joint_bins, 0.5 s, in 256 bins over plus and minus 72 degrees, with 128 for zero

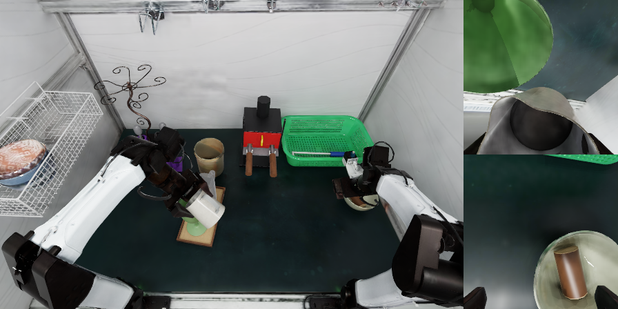R joints -15 88 59 -35 0 -20, 355 -393 99, 43 -11 -89, 7 -98 16, 93. L joints -24 86 86 -80 32 -64, 224 111 228, -8 -55 -83, 62 -68 39, 73. Camera -78 14 792, 65 1 -76, 1 -100 -1

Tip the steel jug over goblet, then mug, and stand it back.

128 128 128 128 128 128 255 140 133 127 123 140 139 85
